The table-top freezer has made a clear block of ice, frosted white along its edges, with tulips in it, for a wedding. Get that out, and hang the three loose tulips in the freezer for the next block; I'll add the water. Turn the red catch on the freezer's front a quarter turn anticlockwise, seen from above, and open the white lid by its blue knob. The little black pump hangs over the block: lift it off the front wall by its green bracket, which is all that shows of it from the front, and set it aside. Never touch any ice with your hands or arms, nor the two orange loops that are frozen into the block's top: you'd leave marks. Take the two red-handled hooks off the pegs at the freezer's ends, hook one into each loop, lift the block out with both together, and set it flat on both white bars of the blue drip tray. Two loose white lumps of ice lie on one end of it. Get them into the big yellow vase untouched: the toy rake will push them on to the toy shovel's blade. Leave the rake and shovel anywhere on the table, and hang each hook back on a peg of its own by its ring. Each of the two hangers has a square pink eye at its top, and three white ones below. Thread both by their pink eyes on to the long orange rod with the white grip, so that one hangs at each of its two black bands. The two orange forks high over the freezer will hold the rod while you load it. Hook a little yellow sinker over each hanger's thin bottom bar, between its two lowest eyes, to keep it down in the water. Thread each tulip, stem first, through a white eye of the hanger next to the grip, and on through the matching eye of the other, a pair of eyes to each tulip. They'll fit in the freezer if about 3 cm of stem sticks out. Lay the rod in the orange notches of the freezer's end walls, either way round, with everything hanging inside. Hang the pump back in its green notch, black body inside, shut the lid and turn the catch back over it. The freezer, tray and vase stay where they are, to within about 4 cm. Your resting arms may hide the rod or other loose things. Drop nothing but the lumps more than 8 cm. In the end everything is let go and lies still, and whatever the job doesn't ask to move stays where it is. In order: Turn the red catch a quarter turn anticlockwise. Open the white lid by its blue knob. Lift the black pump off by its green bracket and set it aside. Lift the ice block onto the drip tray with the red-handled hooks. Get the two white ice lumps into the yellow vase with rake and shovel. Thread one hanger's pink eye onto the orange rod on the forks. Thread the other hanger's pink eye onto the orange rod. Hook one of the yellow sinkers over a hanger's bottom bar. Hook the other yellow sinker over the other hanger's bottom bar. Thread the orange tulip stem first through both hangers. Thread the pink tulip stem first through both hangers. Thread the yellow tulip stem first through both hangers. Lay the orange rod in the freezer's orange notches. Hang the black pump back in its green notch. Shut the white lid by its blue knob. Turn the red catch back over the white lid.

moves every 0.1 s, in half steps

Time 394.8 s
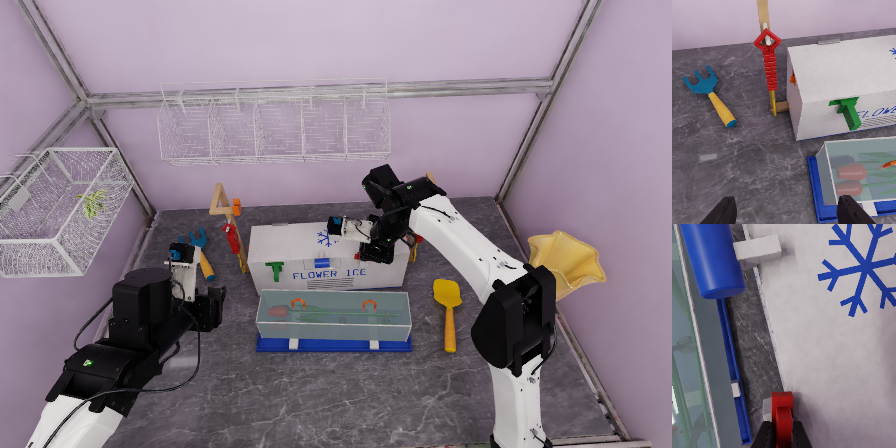C548 R514665367467593516523491597013 L437645334508557582600500490060

R500498500453624526500
R500498500451628528500
R500498498451630528500
R498498498448632529500
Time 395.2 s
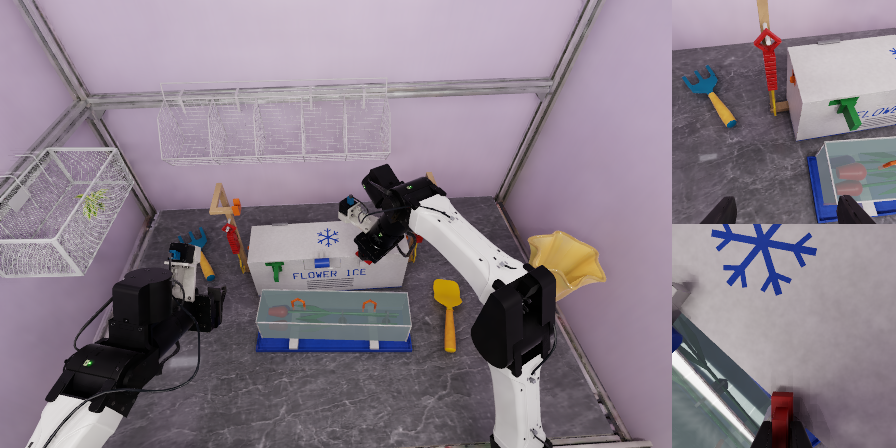C548 R514665367468593517573513567013 L437645334508557582600500490060

R498498498448632529500
R498498496448632529500
R496498496461596524500
R496498496473562517500
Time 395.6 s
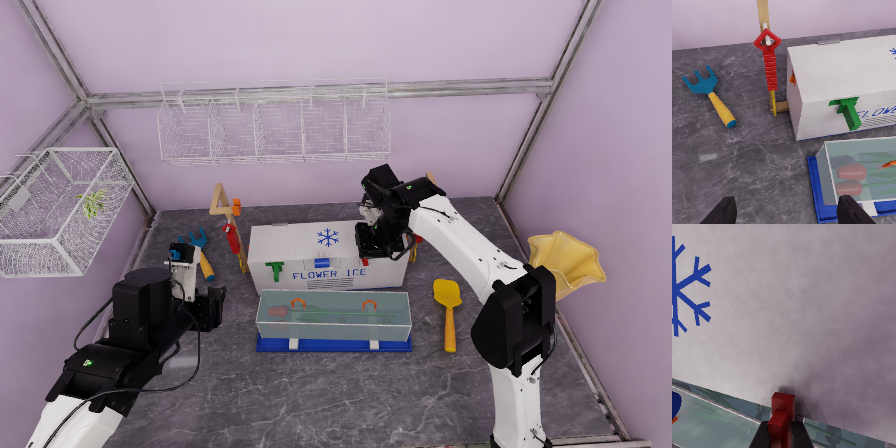C548 R514665368469593518595528515014 L437645334508557582600500490060

R496498496483534513500
R496498496490518509500
R496498496492512510500
R496498496494508508500
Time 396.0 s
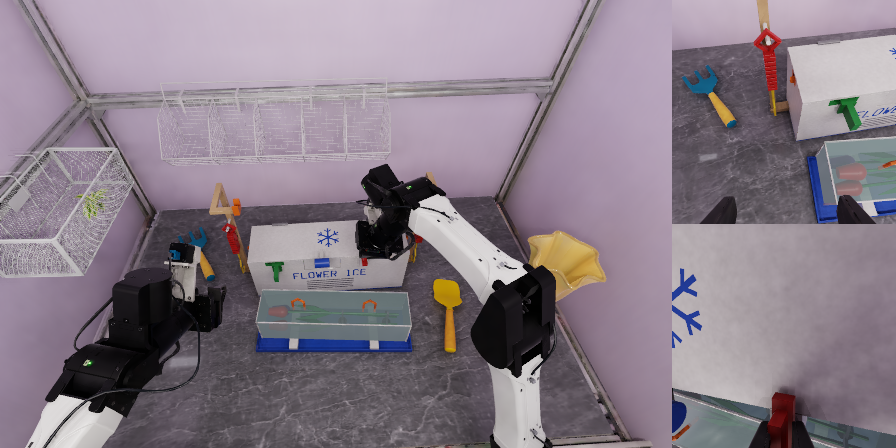C548 R514665368469593518595530507014 L437645334508557582600500490060

R494498496494508508500
R496498496494508508500
R494498496494506508514
R494498494494504508514
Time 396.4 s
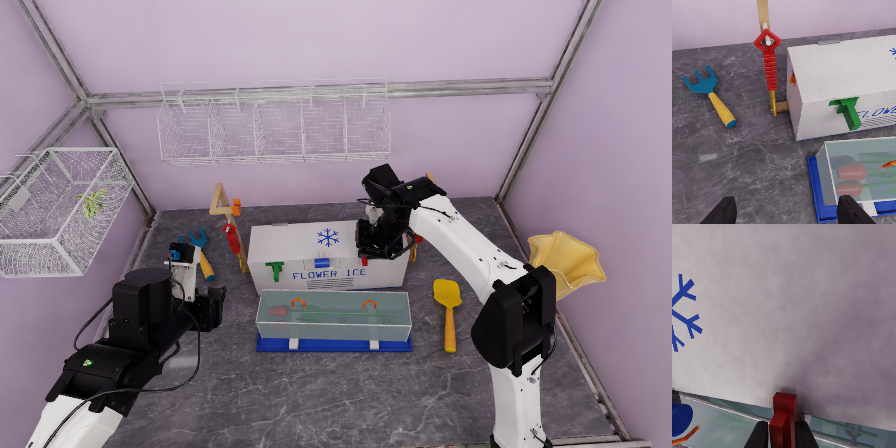C548 R513665367467593517594534501023 L437645334508557582600500490060

R496500494498498502509
R506502498504492494500
R506504498504490494500
R506504498504492494500
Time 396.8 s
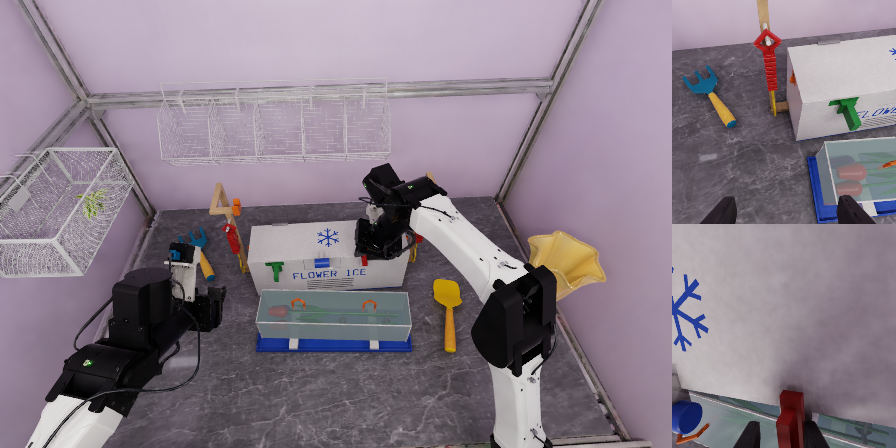C548 R513665367465592516593536499027 L437645334508557582600500490060

R506502498504492494500
R506502498504494494500
R510494499502496494500
R512484497
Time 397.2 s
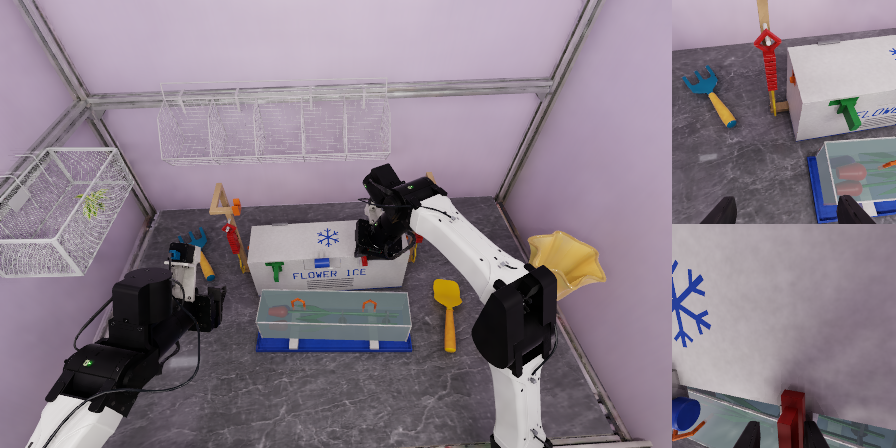C548 R513665367465592516594535503027 L437645334508557582600500490060

R513460487504500496500
R513436477508502496500
R500418456524502499500
R485404439540500502500
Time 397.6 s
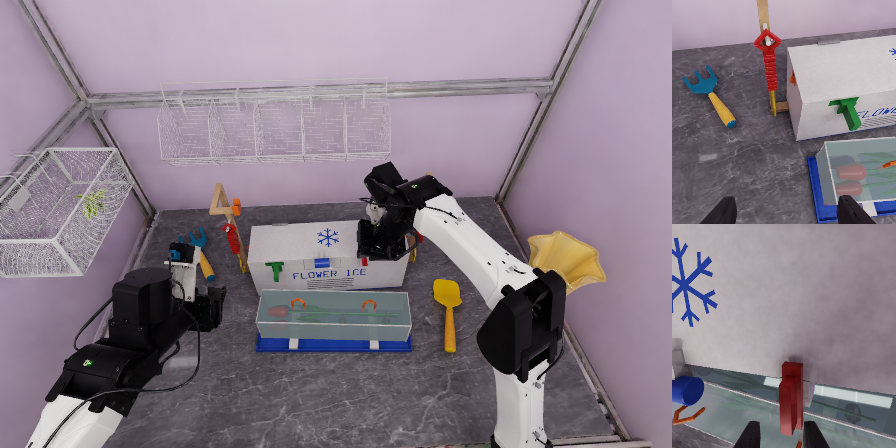C548 R514660362466592518594533506027 L437645334508557582600500490060

R496412426548498500500
R513426437550500500500
R523452475540506498500
R540470492538508494500
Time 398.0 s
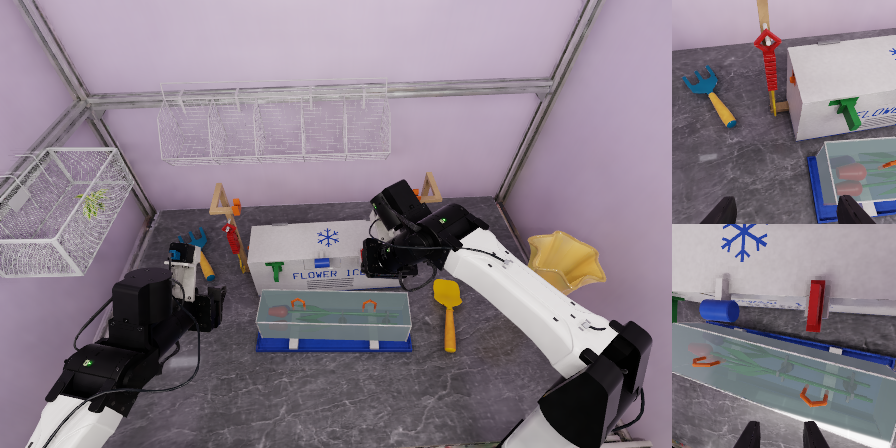C548 R516650348465587534594531517027 L437645334508557582600500490060

R550480493538506492500
R559488483535504490500
R569472487540502492500
R574464502544502492500
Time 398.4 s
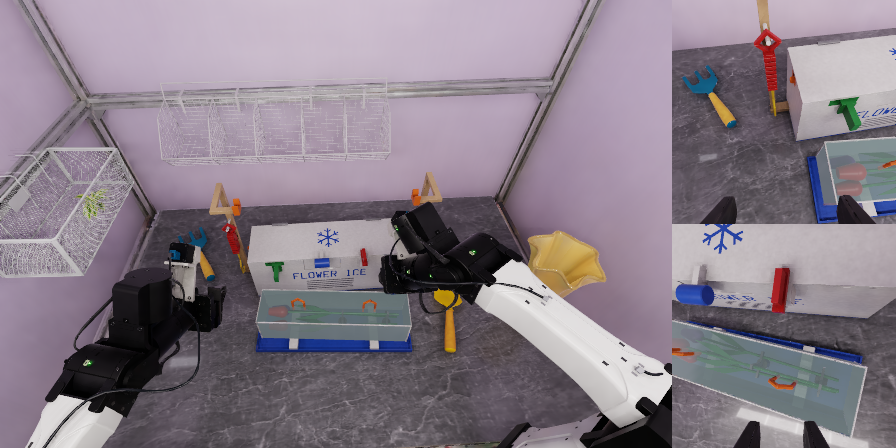C548 R525650342468583546595524521027 L437645334508557582600500490060

R574472508542502492500
R581474520542504492500
R583474528542504492500
R579474530540504492500
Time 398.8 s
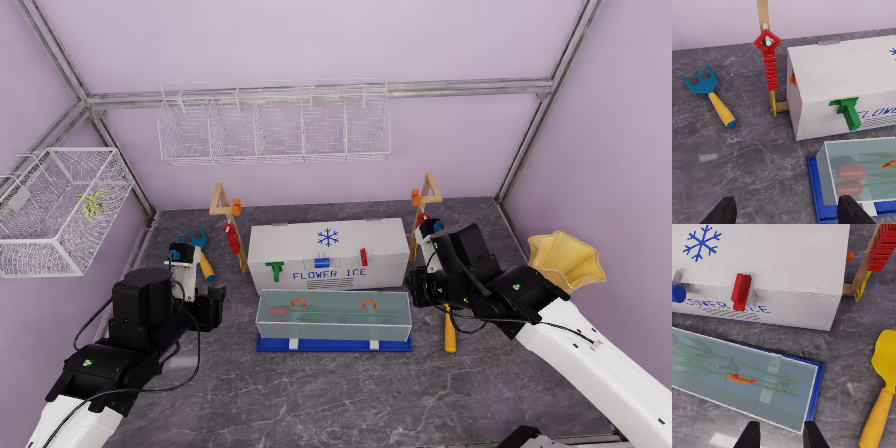C548 R539649341471575559595517525027 L437645334508557582600500490060

R569472527541504490500
R557472525537502490500
R549474522532502492500
R543476522528504493500
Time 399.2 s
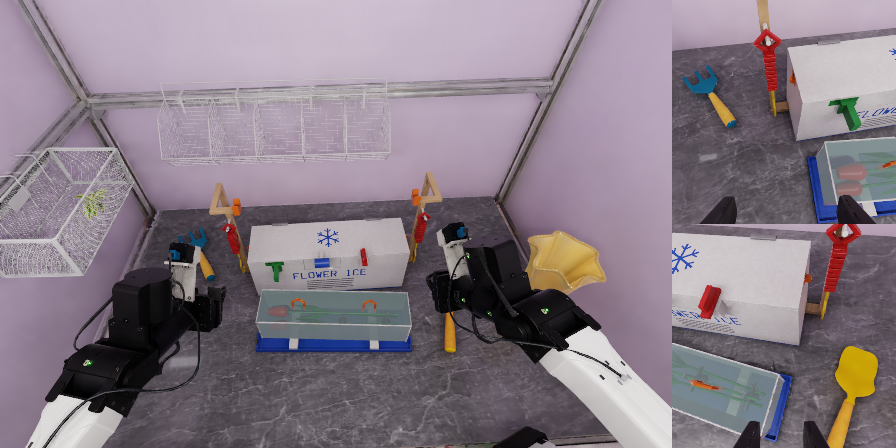C548 R548648342475568569596509527027 L437645334508557582600500490060

R535478520524504495500
R523478517520502497500
R519478515518502497500
R517480515516504499500
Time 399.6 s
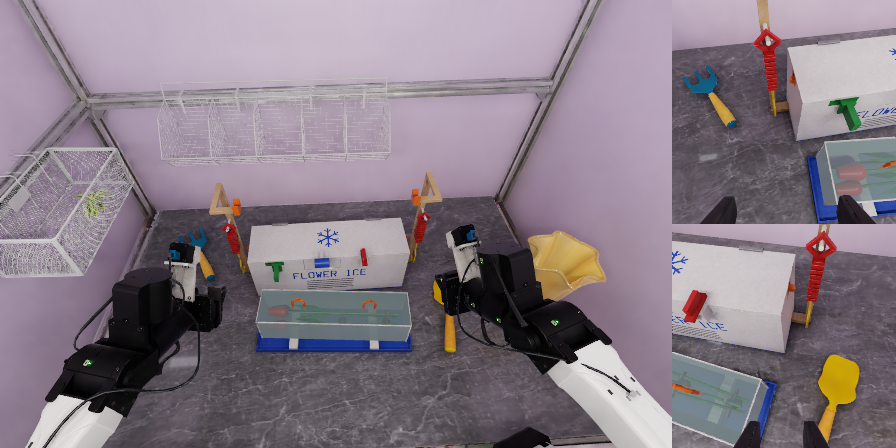C548 R552648342477563574596503527027 L437645334508557582600500490060

R519482513514504499500
R521482513514504499500
R521482511516504499500
R515482511514504501500
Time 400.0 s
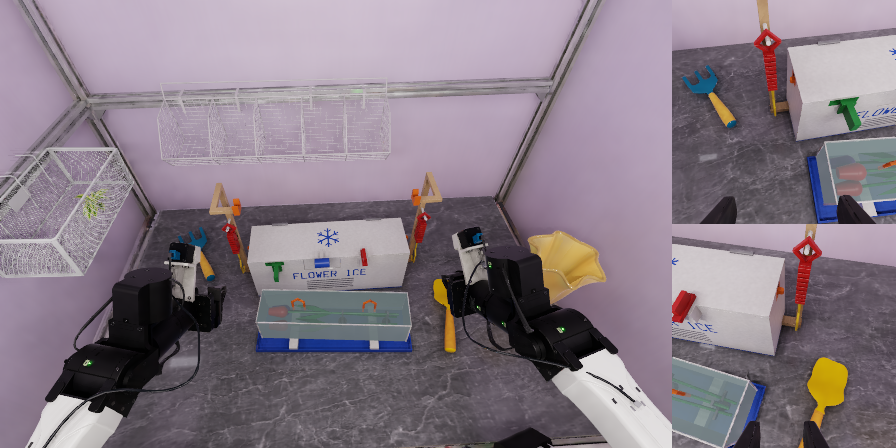C548 R555648342479561577596500527027 L437645334508557582600500490060

R509482510512504501500
R503480514508504502500
R503484514508504502500
R503484512506504504500
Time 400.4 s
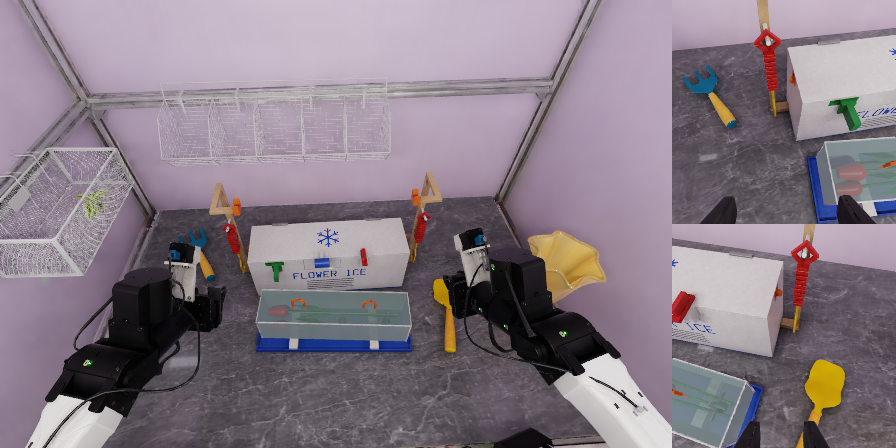C548 R556647342479559578596499527027 L437645334508557582600500490060

R503486512506504504500
R503488512506504502500
R502490508
R500494506
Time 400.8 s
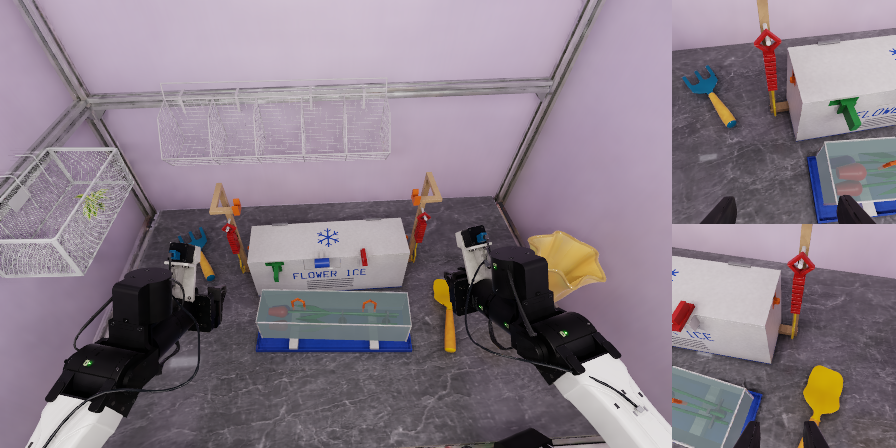C548 R556646343479557579597499526027 L437645334508557582600500490060

R500496504
hold
hold
hold
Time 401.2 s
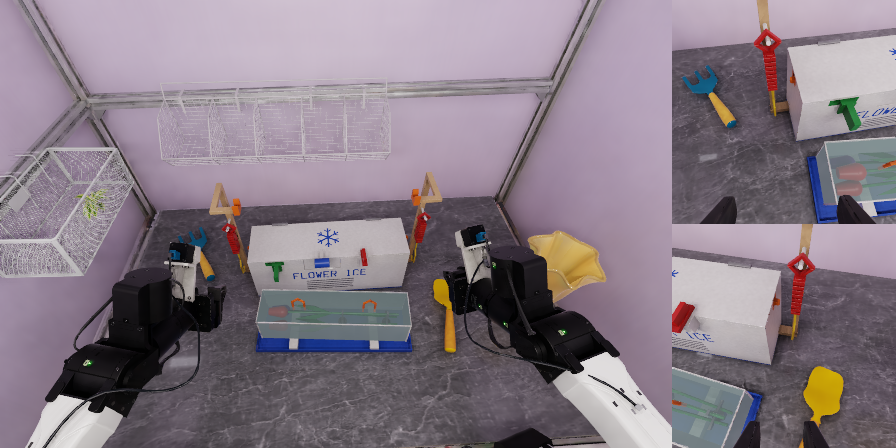C548 R556646344479557579597499526027 L437645334508557582600500490060

hold
hold
hold
hold
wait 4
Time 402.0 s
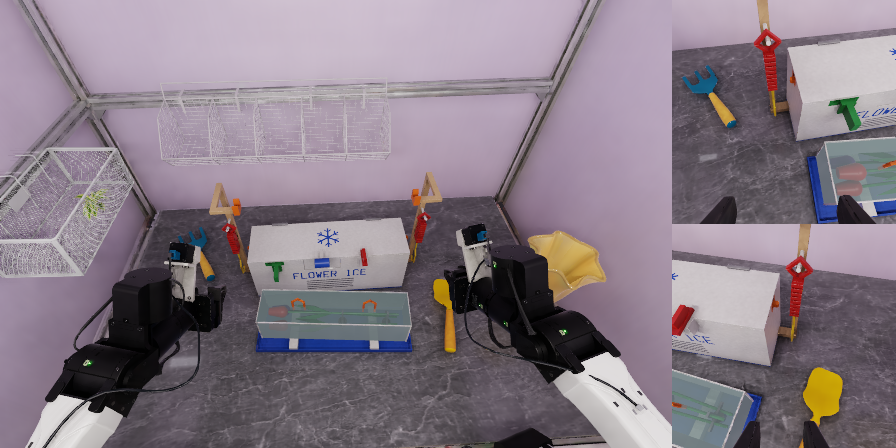C548 R556645344479557580597499525027 L437645334508557582600500490060

hold
hold
hold
hold
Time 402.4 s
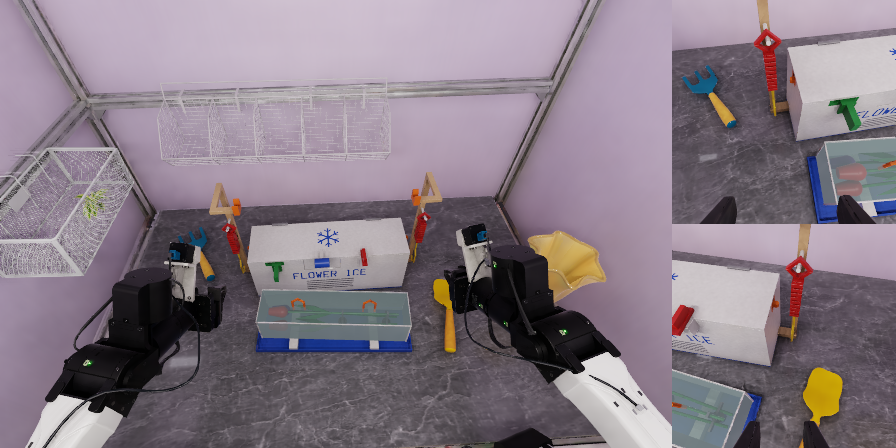C548 R556645344479557580597499525027 L437645334508557582600500490060

done
